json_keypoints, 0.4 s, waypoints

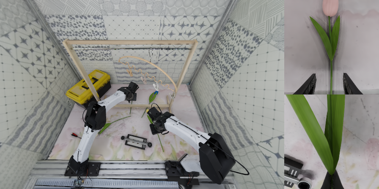R 219 -162 64, 13 3 -99, 26 -97 0, 3. L 525 34 43, 51 -2 -86, -6 -100 -1, 48. Camera -40 -58 794, 63 0 -78, 0 -100 0
{"right": {"points": [202.5, -166.5, 182.6, 215.6, -151.4, 63.7, 221.5, -173.5, 63.8]}, "left": {"points": [463.8, 36.9, 146.2, 523.6, 0.4, 43.0, 527.3, 68.2, 43.6]}}

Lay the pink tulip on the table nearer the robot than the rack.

{"right": {"points": [202.5, -166.5, 182.6, 215.9, -152.7, 63.7, 221.0, -172.0, 63.8]}, "left": {"points": [467.9, 35.1, 103.0, 529.0, -2.0, 0.7, 532.1, 66.0, 0.6]}}
